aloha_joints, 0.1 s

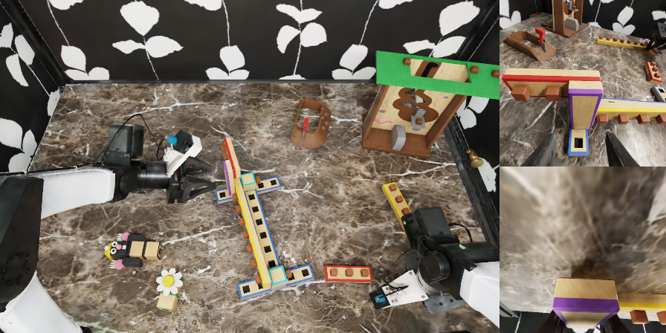R joints 5 62 23 -47 23 -100, 146 -355 26, 9 -37 -92, 97 24 0, 31. L joints -8 106 52 4 61 37, 356 102 97, 18 -91 -37, -96 -25 15, 48. Camera 1 5 712, 53 1 -85, 0 -100 -1
[-0.144, 1.848, 0.899, 0.072, 1.067, 0.652, 0.53, 0.090, 1.085, 0.409, -0.828, 0.395, -1.741, 0.33]

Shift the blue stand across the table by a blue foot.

[-0.144, 1.848, 0.899, 0.072, 1.067, 0.652, 0.54, 0.114, 1.041, 0.510, -0.999, 0.404, -1.679, 0.00]
